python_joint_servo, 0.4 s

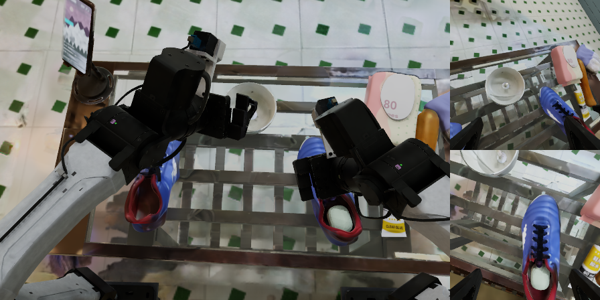R joints 34 70 58 -57 2 18, 227 -132 158, 31 18 -93, 28 -96 -9, 94. L joints -35 80 69 -32 5 -21, 322 37 234, 54 -48 -69, -39 -87 31, 94. Camera 0 0 869, 35 6 -94, 2 -100 -5
right.servo_j([0.595, 1.228, 1.013, -0.993, 0.026, 0.314])
right.gripper.move(0.094)
left.servo_j([-0.606, 1.397, 1.198, -0.559, 0.090, -0.360])
left.gripper.move(0.094)

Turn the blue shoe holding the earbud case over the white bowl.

right.servo_j([0.560, 1.282, 0.925, -1.066, 0.040, 0.256])
left.servo_j([-0.621, 1.483, 1.258, -0.282, 0.183, -0.319])
left.gripper.move(0.095)
